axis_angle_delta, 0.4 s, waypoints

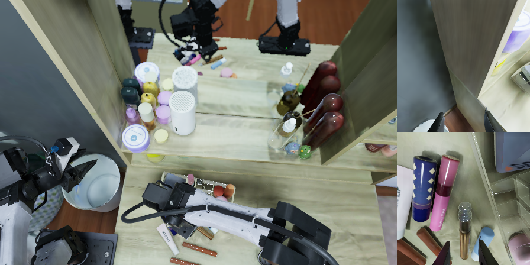R 104 -7 45, -4 -8 -100, 86 -51 1, 29. L 239 290 149, 67 -57 -48, -64 -77 1, 41. Camera 16 -23 896, 40 2 -92, 8 -100 1

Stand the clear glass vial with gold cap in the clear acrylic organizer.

right position: -0.1 -0.2 -3.0; rotation: -0.90 0.45 0.00 3.7; gripper: 2.8
left position: 0.0 0.0 0.1; rotation: -0.58 0.80 -0.17 0.3; gripper: 4.0
